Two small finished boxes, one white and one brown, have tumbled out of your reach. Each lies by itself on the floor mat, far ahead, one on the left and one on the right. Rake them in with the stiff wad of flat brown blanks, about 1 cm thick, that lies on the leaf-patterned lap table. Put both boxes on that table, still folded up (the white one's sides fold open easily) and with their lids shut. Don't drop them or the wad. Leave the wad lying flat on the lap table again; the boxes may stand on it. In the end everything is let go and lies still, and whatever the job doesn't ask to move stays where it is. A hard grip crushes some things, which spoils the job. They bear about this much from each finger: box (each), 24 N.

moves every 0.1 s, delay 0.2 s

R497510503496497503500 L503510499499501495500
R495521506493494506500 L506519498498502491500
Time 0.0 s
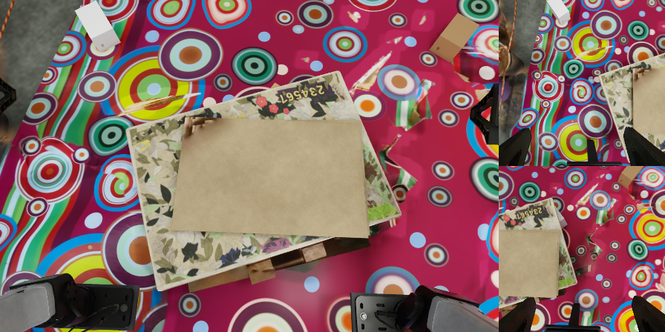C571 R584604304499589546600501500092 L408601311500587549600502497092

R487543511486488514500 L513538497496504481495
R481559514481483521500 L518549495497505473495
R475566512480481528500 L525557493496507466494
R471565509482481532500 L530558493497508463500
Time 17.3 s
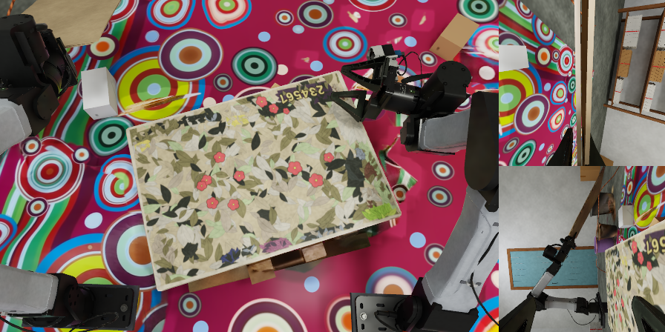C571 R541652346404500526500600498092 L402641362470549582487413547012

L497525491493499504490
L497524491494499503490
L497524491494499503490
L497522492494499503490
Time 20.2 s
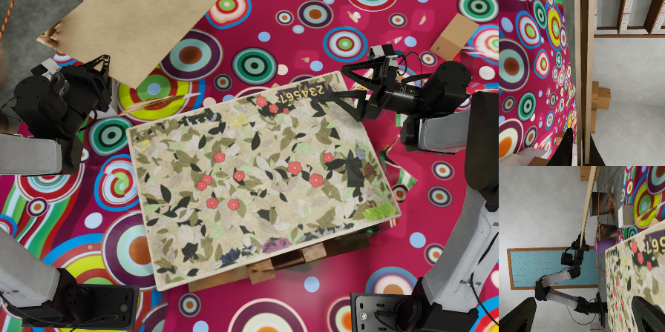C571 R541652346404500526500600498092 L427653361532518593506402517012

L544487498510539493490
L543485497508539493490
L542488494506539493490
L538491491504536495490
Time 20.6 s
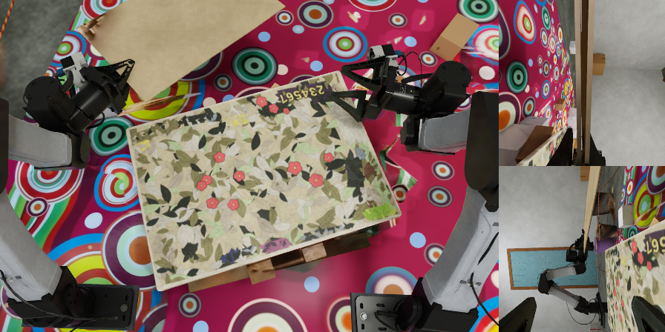C571 R541652346404500526500600498092 L439656362561510579504400509012

L533492489503533496490
L527492489502526497490
L522493490501521498490
L514494492500515499490
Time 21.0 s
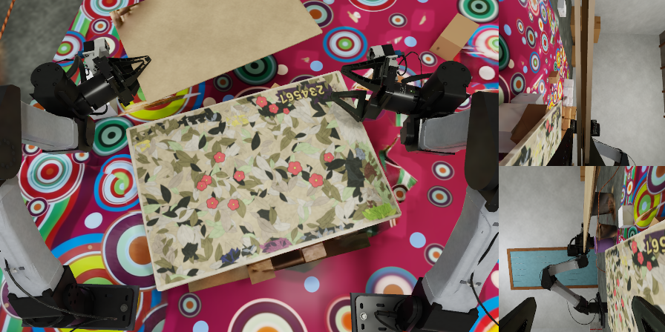C571 R541652346404500526500600498092 L447655362581503559501400504012

L508495495500511499490
L505495496500508499490
L504495498500506499490
L503496498500505499490
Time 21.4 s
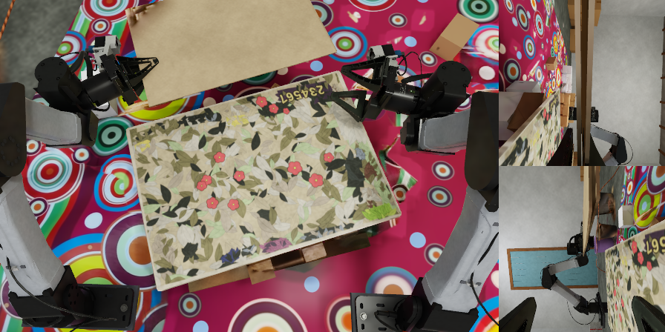C571 R541652346404500526500600498092 L451654360587502550500400503012

L503496498500505499490
L503497498500505499490
L502498498500503500490
hold
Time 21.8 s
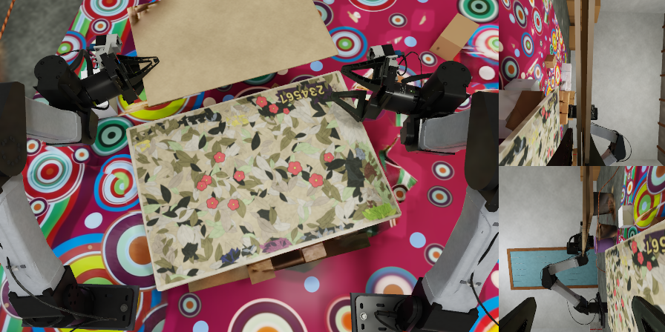C571 R541652346404500526500600498092 L452653360588501548500400503012

hold
hold
hold
hold
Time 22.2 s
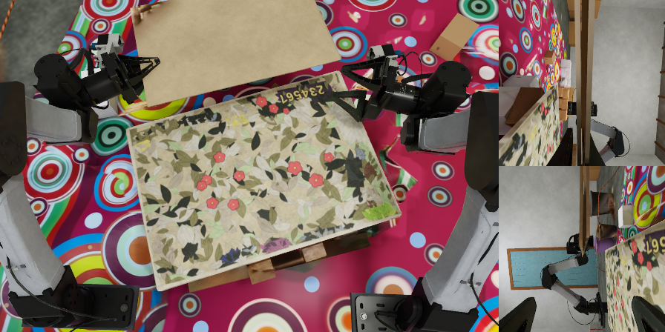C571 R541652346404500526500600498092 L452653359589501545499400504012

hold
L502498498501502500490
L505498495501503500490
L512497488501508500490
L518496481501512500490
L523495475501516500490
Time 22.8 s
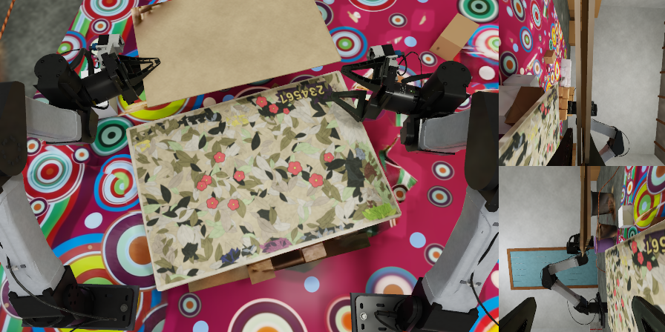C571 R541652346404500526500600498092 L452653359590501544499400504012

L525495471501517500490
L522494472501516500490
L518494474501514500490
R500500499500500500468 L512494480501511500490
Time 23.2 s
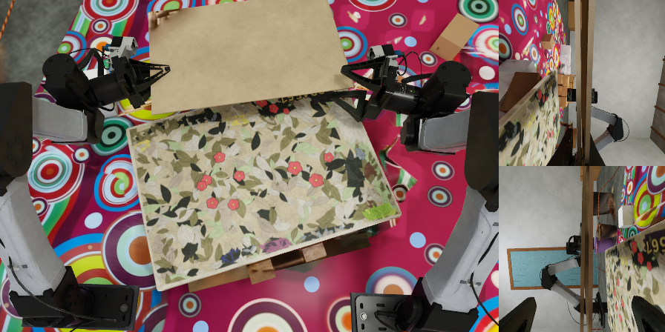C571 R541652346404500526500600498092 L459653354595501532500400504012

R500500500500500500468 L508493484501508500490
R500500500500500500460 L505493488501505500490
R500500500501500500460 L503493492
R500500500500500500460 L502493493
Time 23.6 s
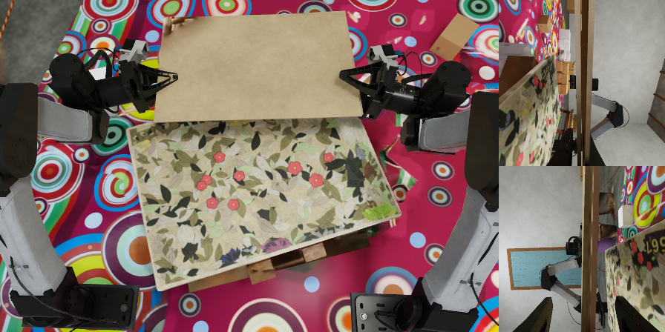C571 R541652346404500526500600498054 L462653349598501522500400504012

R500501500500500500473 L502493494
R500499500500500500489 L502495494
R500498500501500500489 L502495494
R500498500501500500489 L502495495
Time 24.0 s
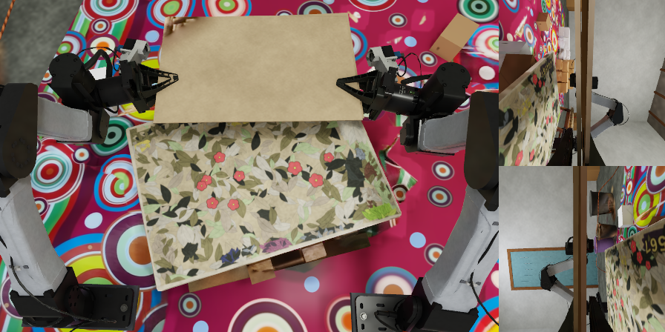C571 R541653346404500526500600498011 L463653349598501521500400503012

R500498500 L502496495500501500534
L502497495500501500534
L502499496499500500523
R500498501 L499509498496499500500
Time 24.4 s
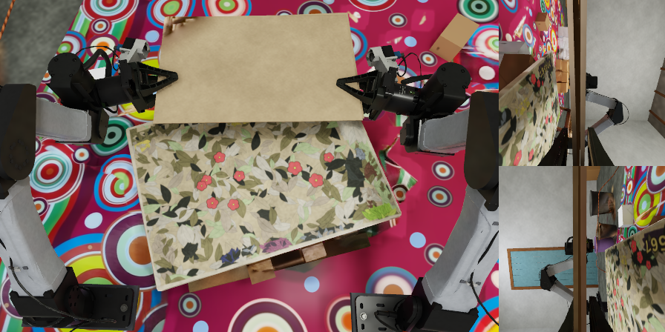C571 R541652346403500526500600498011 L463650348598500520500400501032

R500498501 L499511500496499500500
R500498501 L499509501497499500500
R501497506501503500490 L499509501497499500540
R502496510501506500490 L499509501497499500540
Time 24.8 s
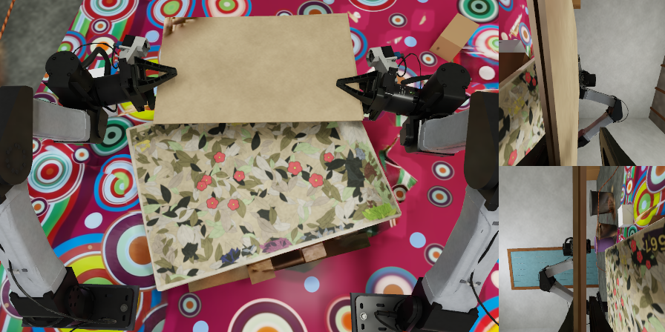C571 R541653346403500526499600498011 L463649347598500519500400500044

R505494521501514499490 L499509501497499500526
R507491531501520499490 L499508502497499500508
R515485538502525499490 L499507501
R523478541504529498490 L499505501
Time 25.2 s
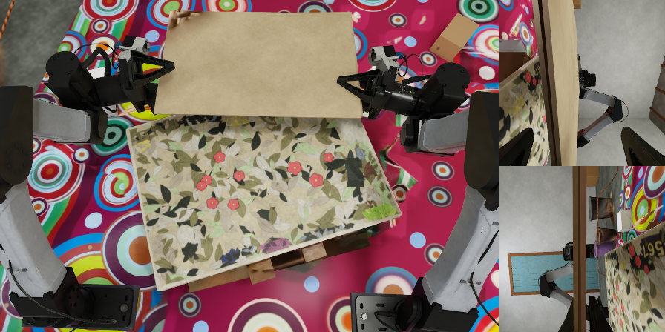C571 R542653348405501533499600496011 L463649347598500519500400501089

R534472541505531498490 L499503501
R542465541507532497490 L499502501
R550462540508533495490 L496504510501496501500
R557462540507534494490 L492506520502492502500
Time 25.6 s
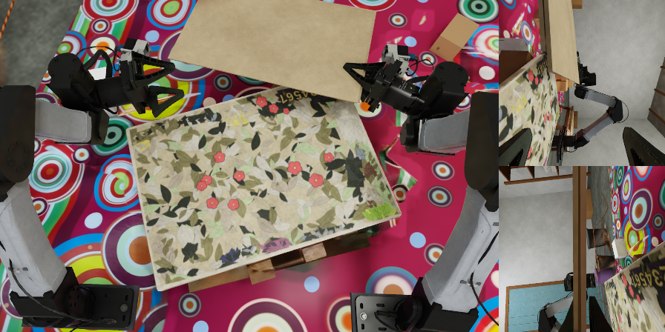C571 R548655359418505557499599490011 L463651347598500519500400503091

R559464541507534493490 L483513541506483506500
R559462541508533493490 L475516560510477511500
R559458543510532492490 L463520571515472517500
R559451545511532491490 L455522574518471522500
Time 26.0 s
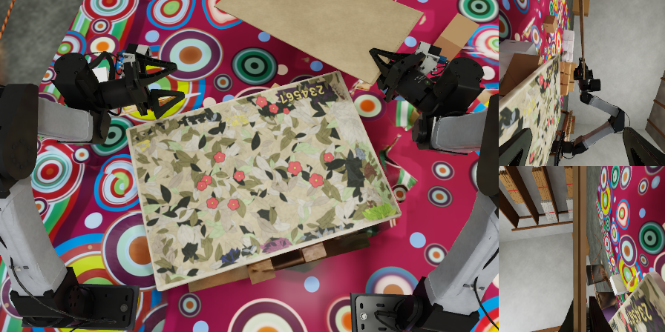C571 R564658369442514580500599483011 L462657352596505526502401511091

R559450546510532490490 L450527569517472527500
R560453544508532491490 L446531564515474531500
R562454543507533491490 L442534556513478536500
R563456543506533491490 L438535551511480539500
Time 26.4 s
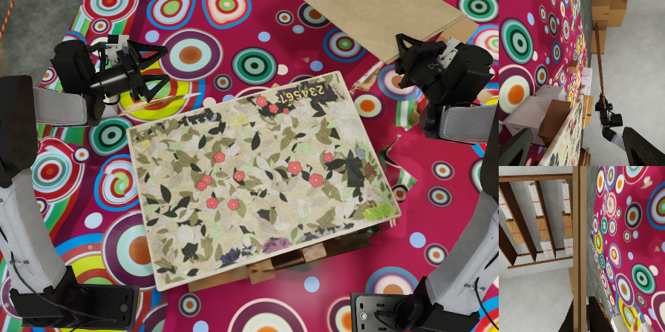C571 R580658379471521593501598478011 L450669371583523551519403512091

R564461542505533492490 L434534542509485542500
R564465540503534493490 L432534535506488544500
R563467538502534494490 L430532526502493545500
R564464537502534494490 L430531520500496546500
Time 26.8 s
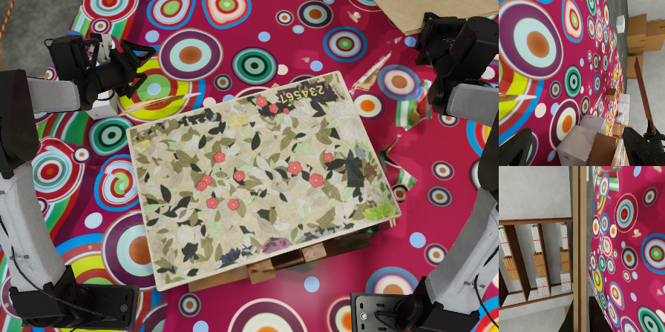C571 R597655391502527596501596473011 L434686381559550563549415520091

R562459536504533495490 L430527511497501545500
R560454535505533496490 L430525505494504544500
R556453531506531496490 L431521498491507542500
R552453526507529497490 L432517495489510541500
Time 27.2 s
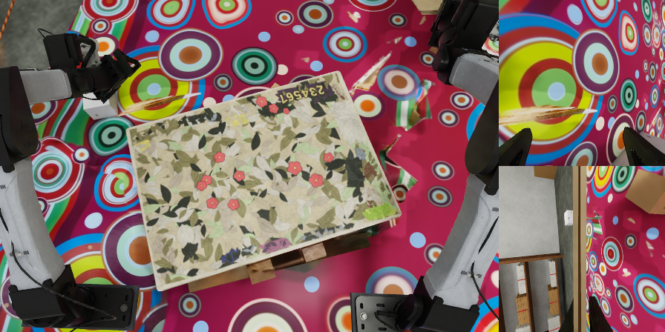C571 R613658401532538587497592460011 L415700382532576557578445530091

R543454519508525497490 L440511493489511536500
R536456513509521497490 L446506494490512532500
R527457508510516497490 L459500497493510524500
R520458505511512497490 L468496501496508518500
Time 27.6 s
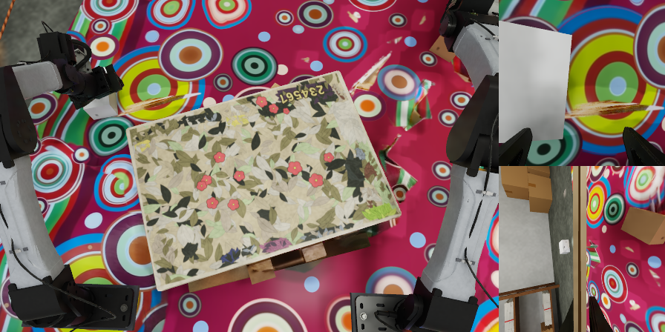C571 R625657409552543574490589456011 L399709376508592539594479529091

R514459503511509498490 L477493506499505512500
R512460502510507498490 L484492509501503508500
R510461502510506498490 L487491510502502505500
R510462502510505497490 L489492509503501504500
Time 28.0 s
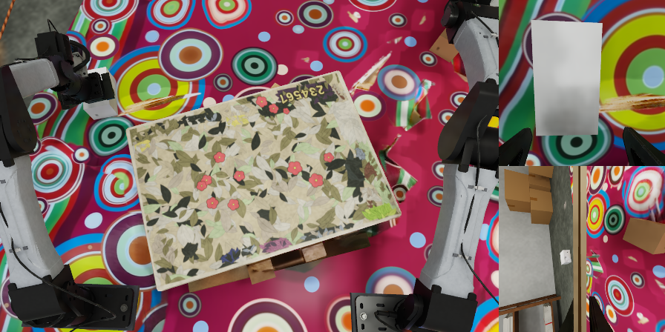C571 R629656410558542570487589457011 L392710373497595532597496522091

R510463501510505497490 L491492510503501503500
R509467501508504498490 L491492510503500503500
R507472500507503498490 L492493509503500502500
R504479500505502499490 L495496505
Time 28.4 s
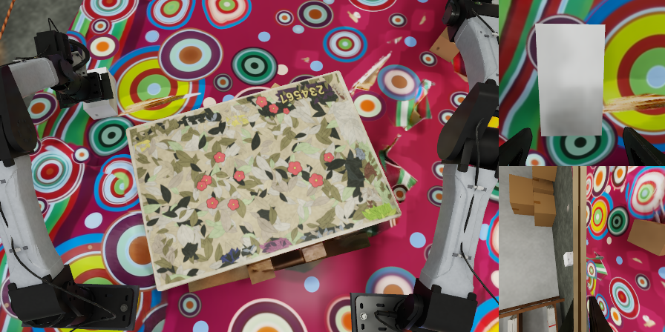C571 R630653411560539570487591460011 L391710373495595532598498521091

R501491499 L498498502
R498493500 L499499502
R497494500 L500499502
R497493501 L500499502
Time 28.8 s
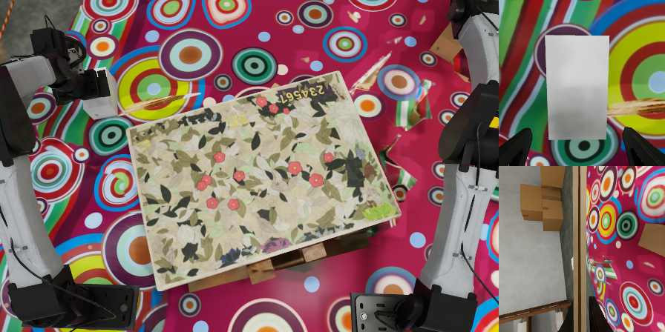C571 R632649411562535570487593465011 L389709374493594533598499521091

R497493501
R497493501
R497493501
R498493501
R498493501
R498493501
R498493501
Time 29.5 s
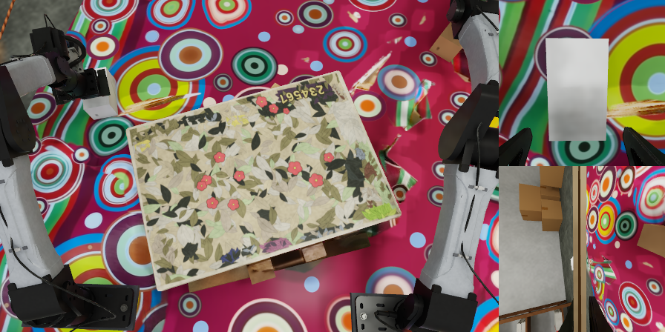C571 R632649411562536569487592464011 L389708375493594534598499521091

R499493501
R499493500
R499493500
R500495500
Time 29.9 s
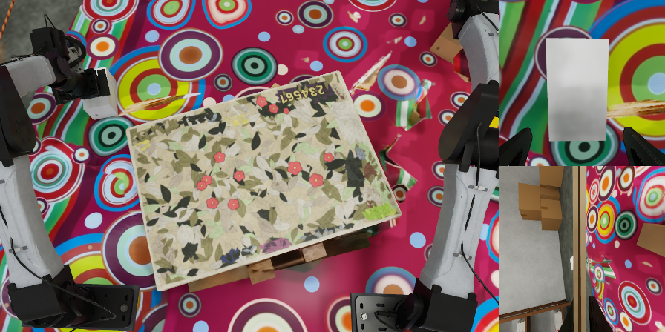C571 R632649411562536570487592464011 L389708375493594534598499521091

hold
R500509499498500500490
R499516499496500501490
R499530497493500502490
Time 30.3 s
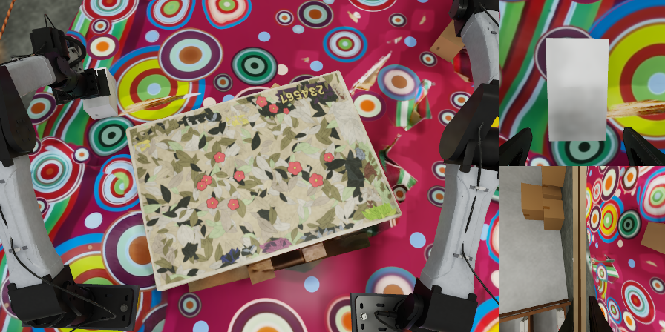C571 R632646411562535570487593466011 L389709375493594534598499521091

R498543495490500504490
R497553494488500505490
R496564493486500506490
R496571492486500506490
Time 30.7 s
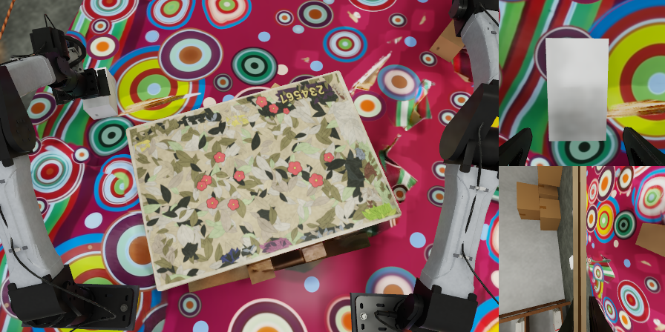C571 R631649410561539569486591462011 L389709375493594534598499521091

R497577491485500506490
R497584489484501506490
R496593486481501506490
R495585484483501505490
